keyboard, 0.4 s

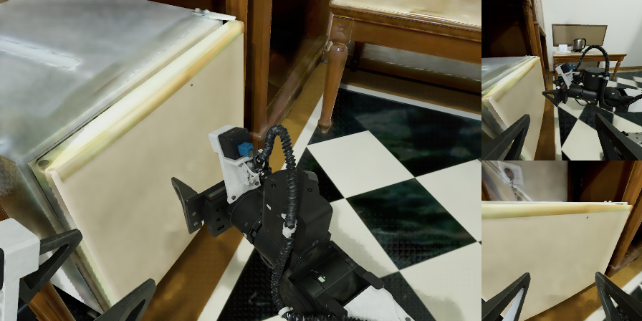R -52 377 380, -63 2 78, 78 0 63, 93. L -122 291 171, 54 4 84, 84 0 -54, 91. Camera 744, 0 69 73, 100 0 0

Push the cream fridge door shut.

esc
